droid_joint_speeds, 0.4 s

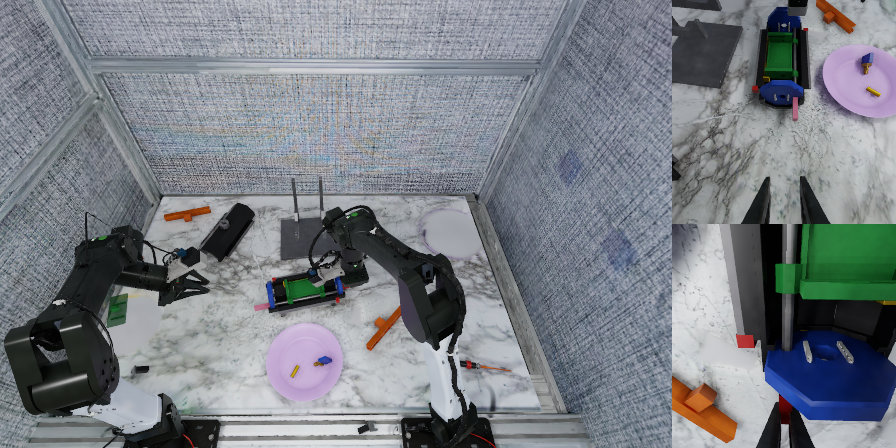R joints 31 121 102 -71 0 -72, 350 -100 74, 0 -1 -100, 98 22 -1, 7. L joints 16 90 71 -73 48 93, 288 258 170, 18 -73 -66, -97 -24 0, 20. Camera -126 -51 887, 65 -1 -76, -1 -100 1

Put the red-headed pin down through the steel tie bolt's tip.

[0.00, 0.01, -0.06, 0.06, 0.00, 0.00, 1.00, 0.00, 0.00, 0.00, 0.00, 0.00, 0.00, 0.79]
